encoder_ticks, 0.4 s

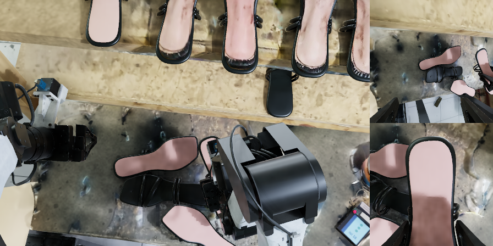R joints 20 123 17 44 3 -3, 257 -92 139, 46 12 -88, 36 -93 6, 61. L joints 23 85 42 -32 25 20, 277 220 299, 36 -30 -88, -6 -95 30, 84. Camera 55 -22 1069, 34 3 -94, 9 -100 0
2278,3449,2246,2549,2080,2018,61,2307,3018,2520,1679,2331,2271,84

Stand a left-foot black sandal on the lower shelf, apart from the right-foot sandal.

2200,3433,2176,2758,1865,1784,21,2294,3161,2624,1512,2433,2170,83
